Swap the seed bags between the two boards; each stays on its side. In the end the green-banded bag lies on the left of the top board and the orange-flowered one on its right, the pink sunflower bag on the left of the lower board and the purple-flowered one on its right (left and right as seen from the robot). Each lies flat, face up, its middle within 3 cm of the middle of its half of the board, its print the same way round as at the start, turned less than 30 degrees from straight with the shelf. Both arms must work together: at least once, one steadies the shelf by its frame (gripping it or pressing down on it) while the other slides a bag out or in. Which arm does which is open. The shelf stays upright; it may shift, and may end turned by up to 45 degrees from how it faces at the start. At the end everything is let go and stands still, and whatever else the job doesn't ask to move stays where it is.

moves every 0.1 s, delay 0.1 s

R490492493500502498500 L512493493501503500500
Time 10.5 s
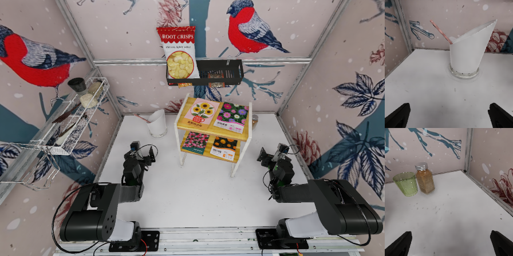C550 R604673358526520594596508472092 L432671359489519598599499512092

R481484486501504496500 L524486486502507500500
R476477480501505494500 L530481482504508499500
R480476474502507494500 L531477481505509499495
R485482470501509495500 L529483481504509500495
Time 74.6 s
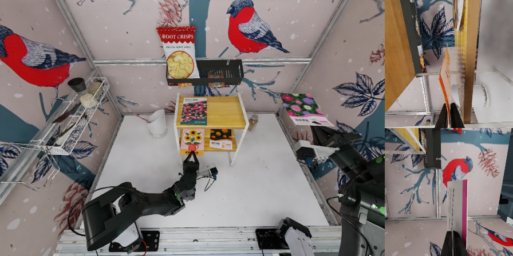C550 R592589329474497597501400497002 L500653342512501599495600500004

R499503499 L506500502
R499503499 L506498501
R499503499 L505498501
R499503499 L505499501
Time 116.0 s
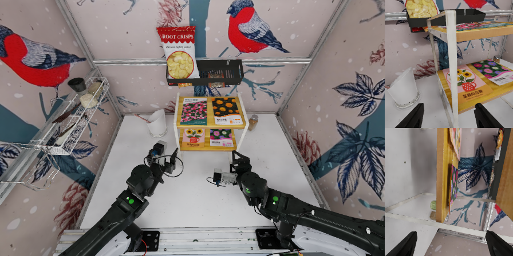C550 R542651333481527594498404527080 L475634337535504594593506465060

R507506496500501497500 L505511498495501496500
R507506496500501497500 L505510498495501496500
R506506497500501497500 L505511498495501496500
R506506497500501497500 L505510498496501495500
R506506497500501497500 L505509498496501495500
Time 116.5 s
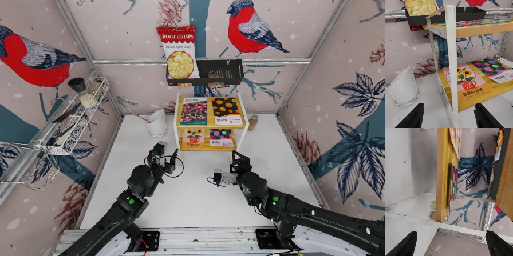C550 R542651333481527594498404527080 L476635337535505594593507465060

R506506497500501497500 L505509498496501495500
R506506497500501497500 L504509498496501495500
R506507497499502497500 L504509498496501495500
R506507496499501497500 L505509498496501495500
R506506497 L505509498496501495500
R505506497 L505509498496501495500
R505506497 L505509498496501495500
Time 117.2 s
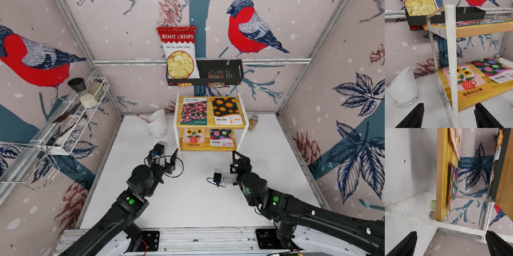C550 R543651333481526595498404526080 L476635337535505594593507465060

R505507497 L504509498496501495500
R505506497 L503508499496500496500
R505507497 L502505500497500496500
R505506497 L502503500498500497500
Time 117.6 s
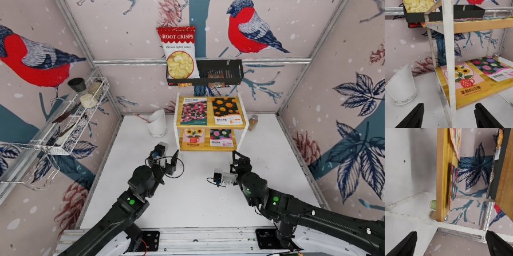C550 R543651333481526595498404526080 L476636337536506593593505464060

R505506497 L501503500498500497500
R505507497499501497500 L501503500498500497500
R505507497499501497500 L501503500498500497500
R505507497499501497500 L501503500498500497500
R505507497 L501503500498500497500
R505507497 L501503500498500497500
R504505498 L501503500498500497500
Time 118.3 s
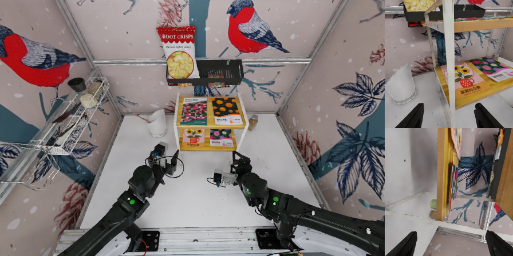C550 R543652333482527595497404527080 L476636337536506593593504464060

R503503498 L501502500
R502501499
hold
hold
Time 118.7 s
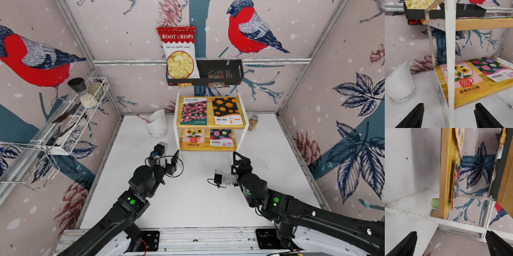C550 R544652332482527595496404527080 L477637337536507593593502464060

hold
hold
hold
hold
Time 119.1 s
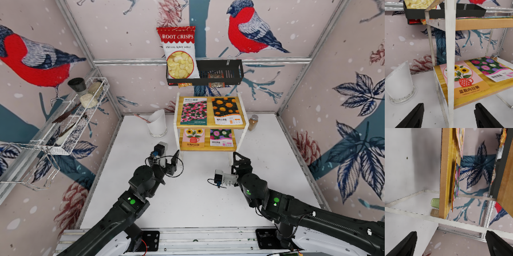C550 R544652332483527595496404527080 L477637337536507593593501464060

hold
hold
hold
hold
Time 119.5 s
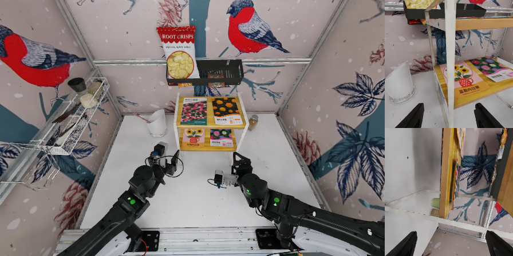C550 R544652332483528595495404527080 L477637337536507593593501464060

hold
hold
hold
hold
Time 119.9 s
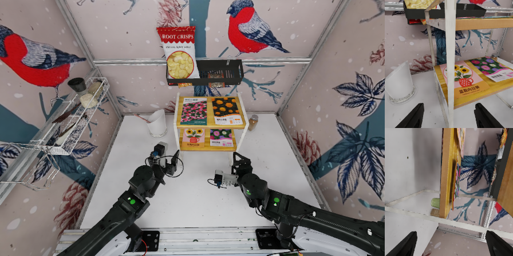C550 R544652332483528595495404527080 L477637337536507593593501464060

hold
hold
hold
hold
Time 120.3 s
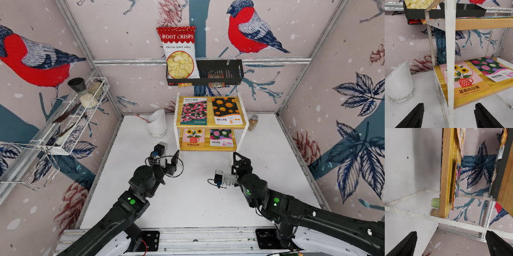C550 R544652332483528595495404527080 L477637337536507593593501464060

done
